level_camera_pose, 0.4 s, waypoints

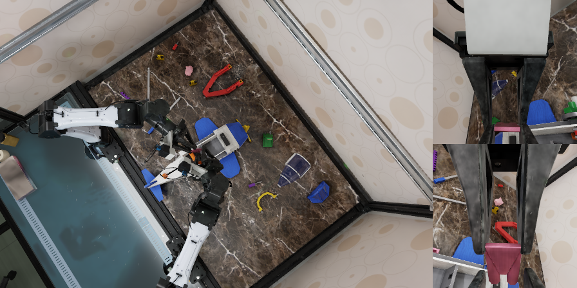R -51 1079 135, -26 37 89, 63 -63 45, 33. L -88 1053 149, 74 35 -57, -64 64 -42, 21. Camera 1346, 0 99 15, 100 0 0
R487770284474537589563437545033 L478763287574535443436564458021

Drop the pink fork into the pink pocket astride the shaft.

R488768280474538589563437545033 L478764288575536444437565457000
